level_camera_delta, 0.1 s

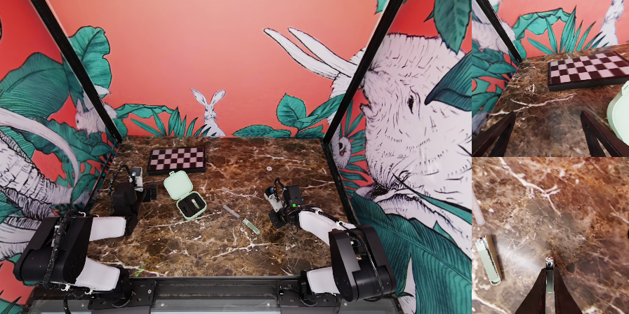R 173 839 380, -24 89 38, 85 1 53, 10. L -376 762 487, -15 38 91, 98 19 8, 91. Camera 869, 1 77 64, 100 -2 0

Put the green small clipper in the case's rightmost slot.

R472469512501499500495 L500500500
